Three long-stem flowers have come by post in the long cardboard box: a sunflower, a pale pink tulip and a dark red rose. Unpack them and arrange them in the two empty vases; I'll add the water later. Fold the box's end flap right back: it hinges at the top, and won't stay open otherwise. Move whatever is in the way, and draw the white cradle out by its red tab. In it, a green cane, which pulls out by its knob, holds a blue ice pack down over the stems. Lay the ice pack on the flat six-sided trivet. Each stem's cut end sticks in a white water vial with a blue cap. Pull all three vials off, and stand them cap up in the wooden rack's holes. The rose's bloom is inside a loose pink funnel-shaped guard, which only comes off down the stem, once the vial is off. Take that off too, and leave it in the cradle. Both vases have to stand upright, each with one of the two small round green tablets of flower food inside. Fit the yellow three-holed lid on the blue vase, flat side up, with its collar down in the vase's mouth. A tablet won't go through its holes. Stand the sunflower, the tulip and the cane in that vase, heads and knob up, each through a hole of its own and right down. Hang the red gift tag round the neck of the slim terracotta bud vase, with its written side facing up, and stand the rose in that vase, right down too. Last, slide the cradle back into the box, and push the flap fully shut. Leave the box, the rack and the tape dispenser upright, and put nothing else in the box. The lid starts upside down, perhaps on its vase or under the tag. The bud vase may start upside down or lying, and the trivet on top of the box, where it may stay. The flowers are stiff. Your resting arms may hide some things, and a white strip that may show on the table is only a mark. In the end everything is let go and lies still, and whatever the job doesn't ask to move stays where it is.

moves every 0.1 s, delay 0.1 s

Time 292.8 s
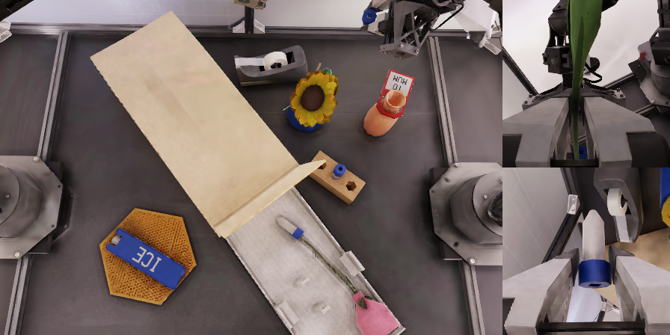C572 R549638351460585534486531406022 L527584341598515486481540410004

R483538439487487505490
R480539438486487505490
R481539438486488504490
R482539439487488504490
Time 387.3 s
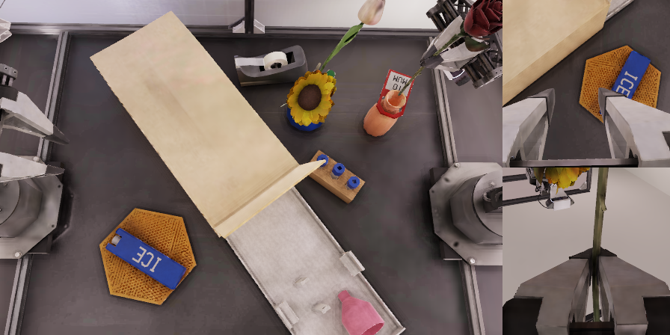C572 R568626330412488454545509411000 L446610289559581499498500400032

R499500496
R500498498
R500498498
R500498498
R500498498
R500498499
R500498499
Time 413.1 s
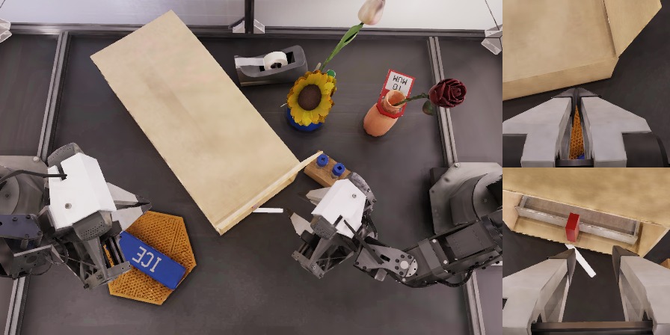C572 R526653285439565545556495583027 L470631277559571539550506414000

R544445508493479491500 L533526486508490480500
R543446506493479490500 L524517490507495484500
R542445506492480490500 L512506497504498491500
R540441504492480492500 L504501500503500496500
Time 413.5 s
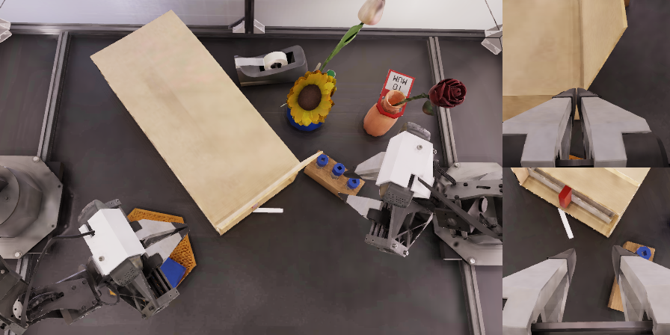C572 R540635287438574526532494594027 L479639272566557548559500419000

R536443503492482493500 L500497502
R532448501492483493500 L498497502
R522461500494487495500 L498497503
R514472499495491497500 L498497503
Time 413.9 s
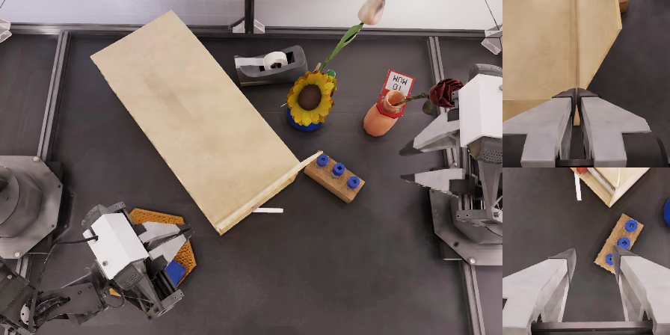C572 R555615289442581506507498600027 L480640272567556549559500419000

R504485498497495498500 L498497502
R498493498498498499500 L498497503
R495497499 L498497503
R494498499 L498497503
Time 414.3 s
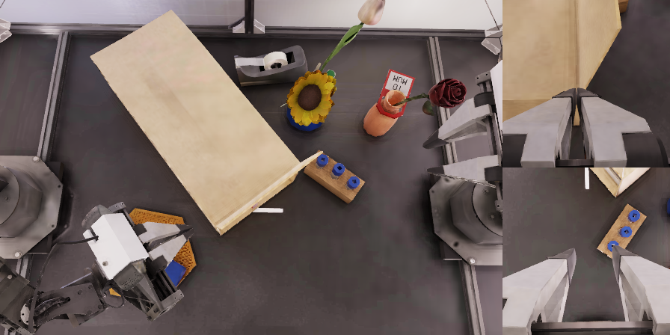C572 R558611289443582502503500600027 L480640272568556548559499419000

R494498499 L498497503
R494499499 L498497502
R493499499 L498496502
R493499499 L498496501
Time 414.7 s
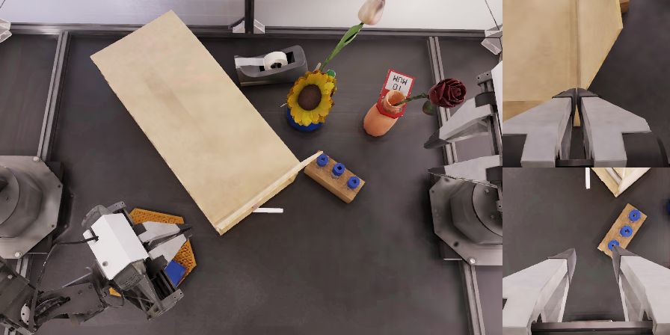C572 R558611289443582501503500600027 L480640272568555549559500419000

R493499499 L499497501
R493499499 L499498500
R493499499 L499498501
R495500500 L499498500
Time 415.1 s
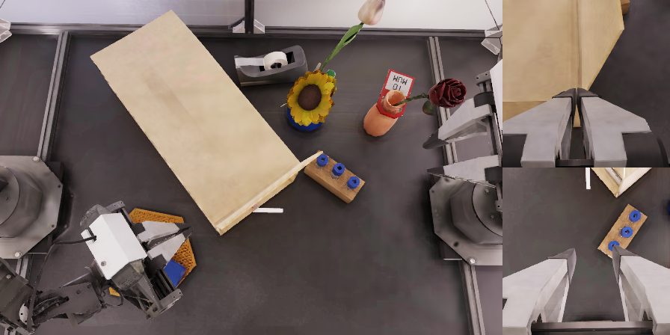C572 R557611288444583501503501600027 L480639272568555549559500419000

R497500500 L499498500
L499497500
hold
hold
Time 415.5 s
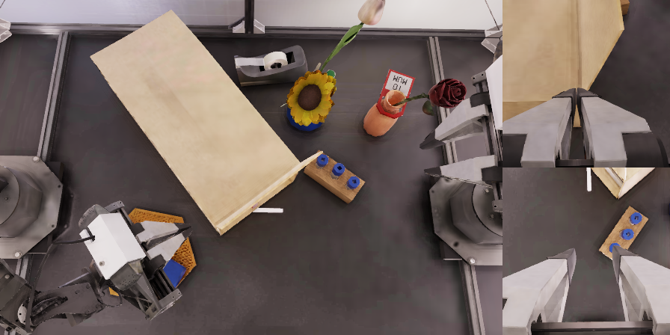C572 R556611288443582501503501600027 L480639272568555549559500419000

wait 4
L508500506
L517500512
L524501518
L528500521
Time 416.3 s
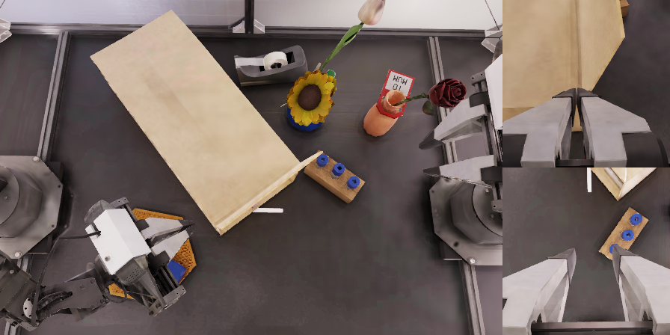C572 R556611288443582501503501600027 L482639274568555549558500419000

L530500511
L531500501
L531504486
L530506476
